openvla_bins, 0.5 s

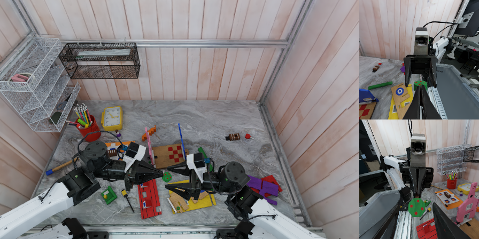R -26 179 610, -99 -10 -2, 5 -64 77, 60. L -66 166 604, 99 11 1, -6 63 -77, 5. Camera 877, 0 -64 -77

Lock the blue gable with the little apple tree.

128 128 127 129 128 128 53 128 128 128 128 128 128 0
